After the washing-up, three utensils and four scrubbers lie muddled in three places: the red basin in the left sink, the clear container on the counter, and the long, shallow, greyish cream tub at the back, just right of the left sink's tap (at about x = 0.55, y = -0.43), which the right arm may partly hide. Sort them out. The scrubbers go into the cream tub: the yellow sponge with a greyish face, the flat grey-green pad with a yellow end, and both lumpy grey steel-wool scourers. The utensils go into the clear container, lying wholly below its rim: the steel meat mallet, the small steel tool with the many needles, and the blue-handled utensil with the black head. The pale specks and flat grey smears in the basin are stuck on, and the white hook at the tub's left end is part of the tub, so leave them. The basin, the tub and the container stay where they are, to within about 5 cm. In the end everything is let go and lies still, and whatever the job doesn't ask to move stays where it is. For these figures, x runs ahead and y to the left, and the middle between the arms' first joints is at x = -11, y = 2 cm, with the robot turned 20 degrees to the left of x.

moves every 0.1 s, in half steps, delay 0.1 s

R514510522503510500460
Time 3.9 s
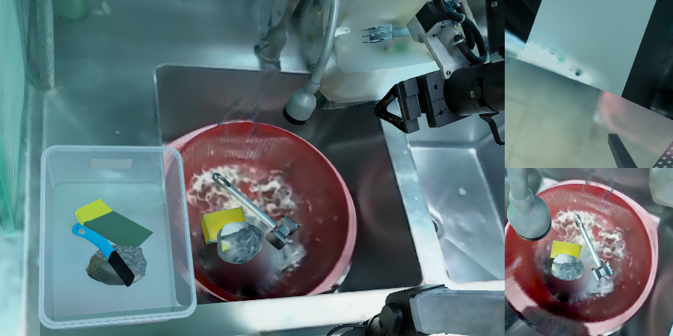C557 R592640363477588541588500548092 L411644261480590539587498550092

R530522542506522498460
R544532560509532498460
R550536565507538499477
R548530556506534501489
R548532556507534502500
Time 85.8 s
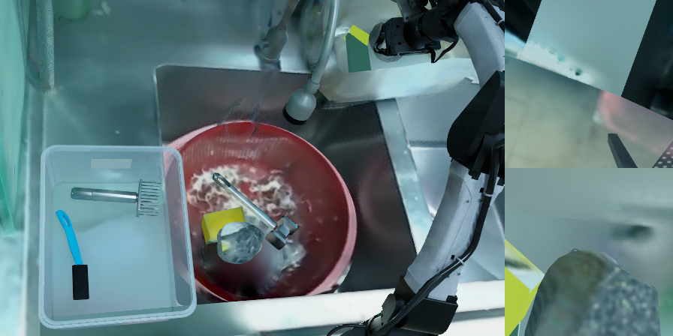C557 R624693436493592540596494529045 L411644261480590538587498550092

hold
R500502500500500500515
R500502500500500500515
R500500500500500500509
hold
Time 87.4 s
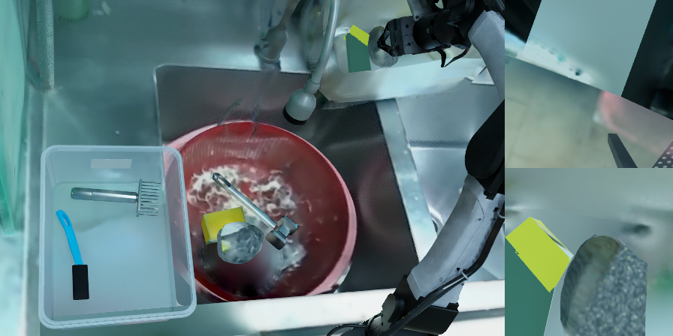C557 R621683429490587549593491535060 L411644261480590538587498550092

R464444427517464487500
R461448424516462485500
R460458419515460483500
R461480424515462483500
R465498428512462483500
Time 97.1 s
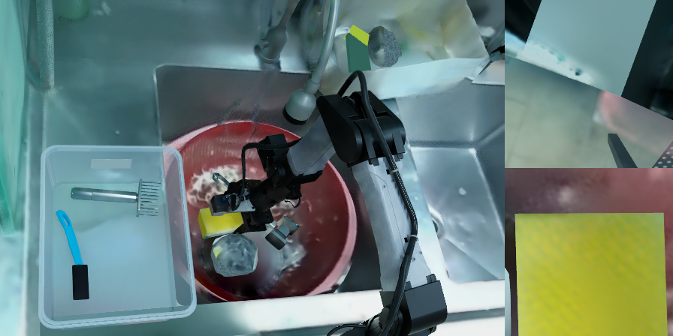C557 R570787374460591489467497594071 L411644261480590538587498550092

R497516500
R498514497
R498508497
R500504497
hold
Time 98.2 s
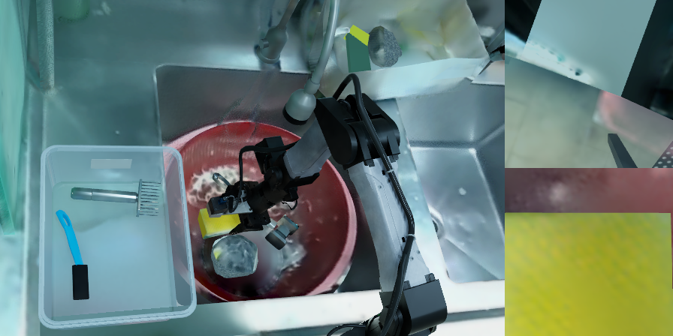C557 R569790374460591490467496594063 L411644261480590538587498550092

R502500496497500500493
R502500499500500500493
R502500499500500500493
R502500499500500500493
R502500499500500500493
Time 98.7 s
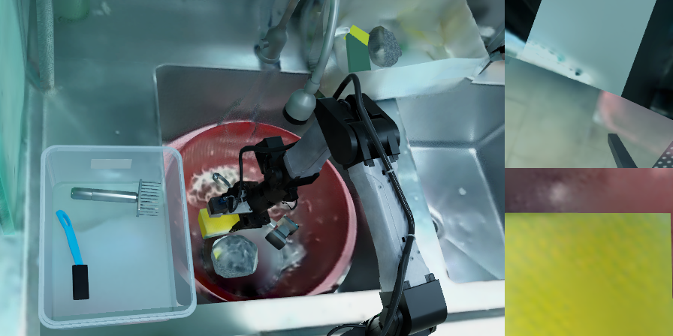C557 R569790374460591490467496594052 L411644261480590538587498550092

R502500499500500500493
R502500499500500500495
R500500497500500500506
R504482499
R509462498
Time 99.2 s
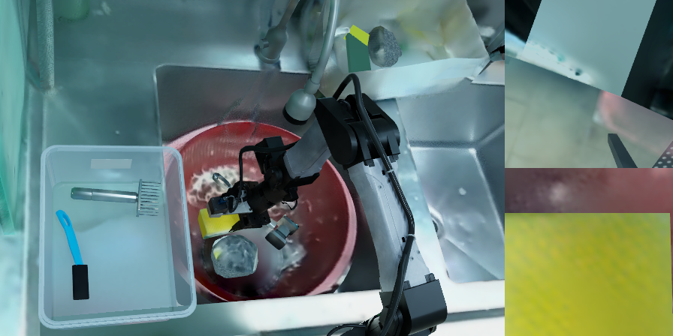C557 R569790374460591490467496594051 L411644261480590538587498550092

R513434500
R514410512
R510398535511498501500
R509400544514498502500
R510418533513498500500
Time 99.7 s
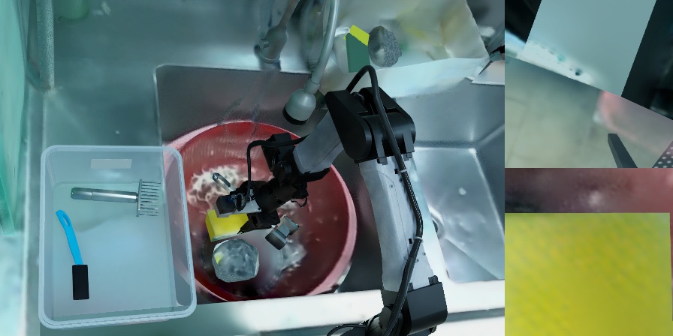C557 R572780371461591486466500594051 L411644261480590538587498550092

R513434523510498500500
R511454517508498501500
R506466518508500501500
R503472520508500501500
R502472522508500501500
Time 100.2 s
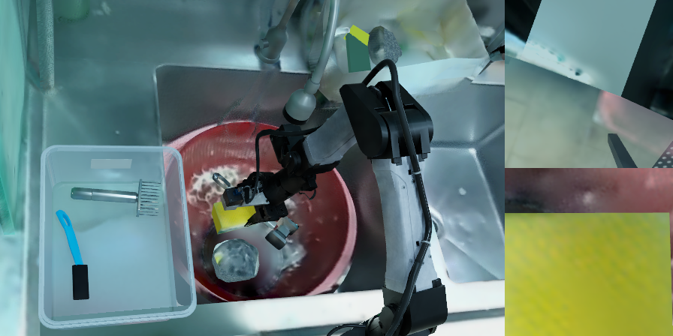C557 R573774372462591487466499594051 L411644261480590538587498550092

R500472523508500501500
R500472523508500501500
R500476520507500502500
R501488512
R503496500
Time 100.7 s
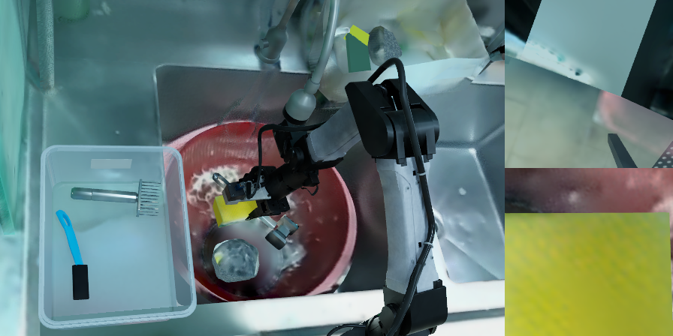C557 R573770375461592491466495594051 L411644261480590538587498550092

R502500496
hold
hold
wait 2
R516474498502512499500
R531448494504522499500
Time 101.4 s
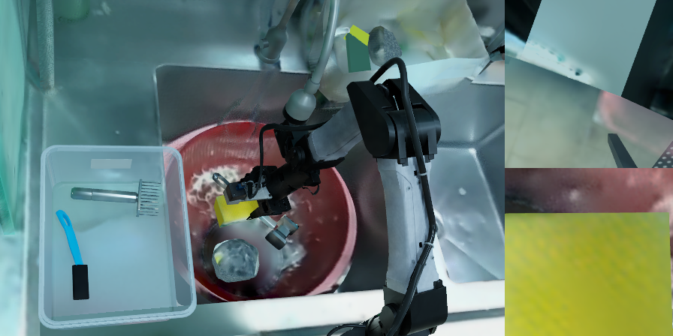C557 R574770374461592490466496594051 L411644261480590538587498550092

R548416501508534497500
R555398513510544497500
R562390518510548497500
R565390518509552498500
R565390518506552501500
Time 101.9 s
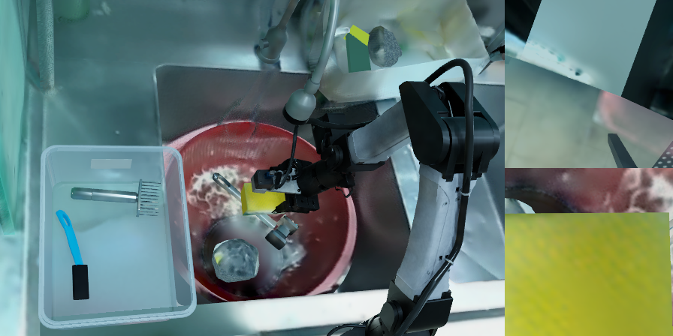C557 R585750373461592504487490599051 L411644261480590538587498550092

R565392518504550502500
R563392522502548503500
R562392525504548505500
R563392529505548506500
R563392532505548506500
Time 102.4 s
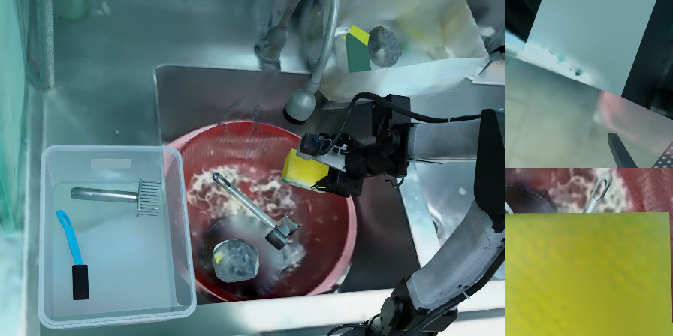C557 R599725377464591520519486597051 L411644261480590538587498550092

R563390539506546508500
R564380554510546510500
R566374563514546512500
R565372564514546515500
R564376567511546517500
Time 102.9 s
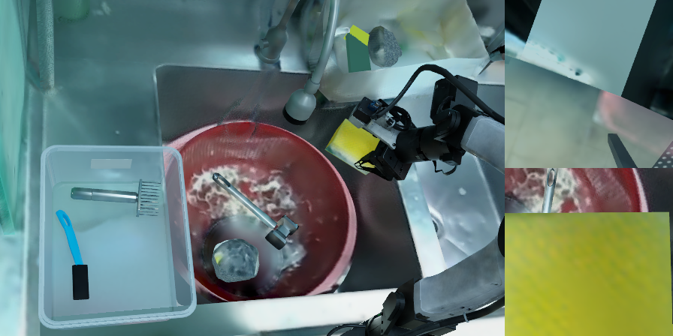C557 R613703380468589532548486587050 L411644261480590538587498550092

R563378572512546519500
R563384585512546519500
R559392593510548520500
R549420599505542519500
R536456596497538520500
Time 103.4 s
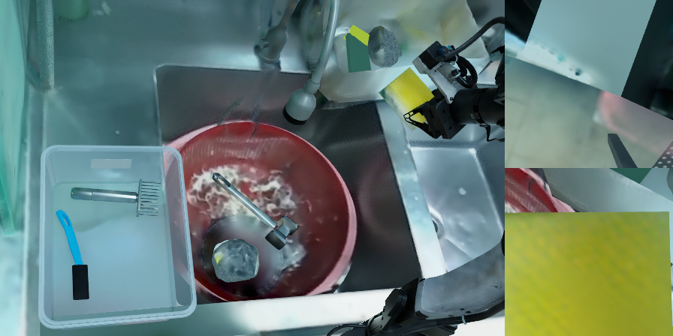C557 R627679394474584547572485567050 L411644261480590538587498550092

R531478592493534518500
R520488568494526512500
R519494574495524509500
R519498584495526506500
R521502603494528505500
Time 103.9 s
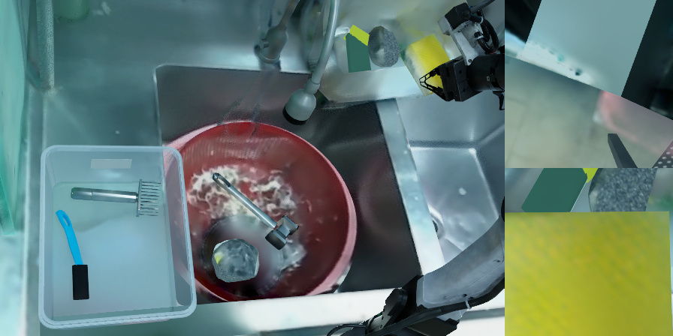C557 R633672408476583550584492554050 L411644261480590538587498550092

R515510575494522505500
R507514578492522503500
R505516585491524502500
R507518604490528500500
R504524578490522500500
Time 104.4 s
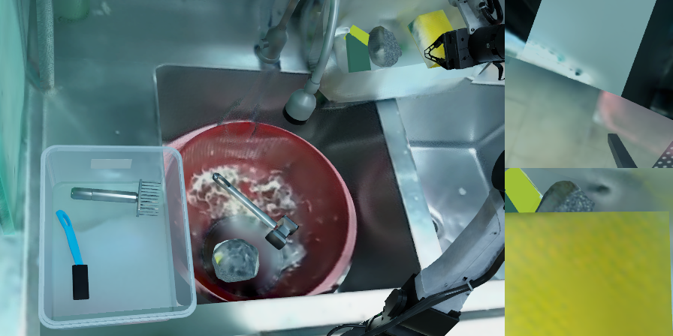C557 R636672422481585550591495542050 L411644261480590538587498550092

R507534578488530494500
R510536581485538491500
R507532571490530490500
R505558546487532487500
R509568528487534483500
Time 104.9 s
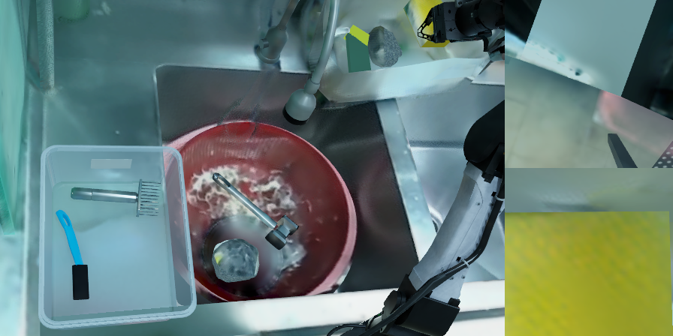C557 R637676435492589545596495528050 L411644261480590538587498550092

R508558524489530486500
R504560522493522488500
R504556522495516491500
R504560515495512494500
R499566508494510495500
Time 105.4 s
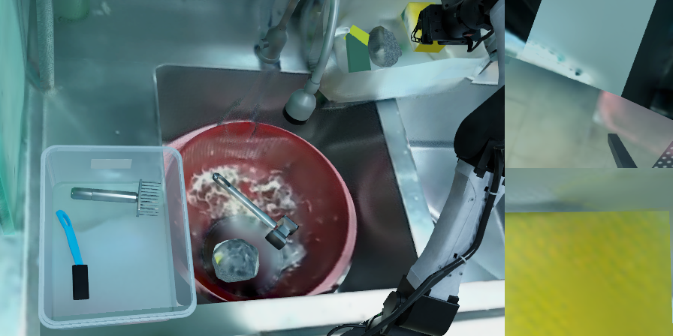C557 R639682437503591542598489516050 L411644261480590538587498550092

R495564506492508496500
R493552508495506496500
R491542512
R492546509496502498500
R492544509
